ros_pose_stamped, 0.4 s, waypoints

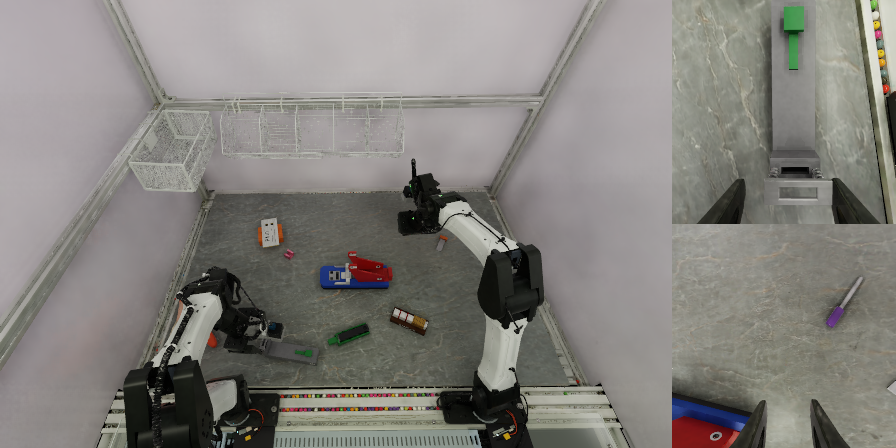R 475 -164 122, 41 17 -90, 17 -98 -11, 32. L 149 258 68, -6 -40 -91, -98 17 -1, 59. Camera -118 54 881, 63 0 -78, -1 -100 -1
right_pose: {position: {x: 0.4748, y: -0.1640, z: 0.1223}, orientation: {x: -0.971, y: -0.071, z: -0.215, w: 0.074}}
right_gripper: {position: 0.0321}
left_pose: {position: {x: 0.1494, y: 0.2578, z: 0.0682}, orientation: {x: 0.628, y: -0.751, z: 0.138, w: 0.154}}
left_gripper: {position: 0.0594}

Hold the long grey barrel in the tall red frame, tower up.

right_pose: {position: {x: 0.5202, y: -0.1916, z: 0.0929}, orientation: {x: -0.960, y: 0.128, z: -0.245, w: 0.031}}
right_gripper: {position: 0.0323}
left_pose: {position: {x: 0.1441, y: 0.2589, z: 0.0633}, orientation: {x: 0.629, y: -0.751, z: 0.127, w: 0.153}}
left_gripper: {position: 0.0580}
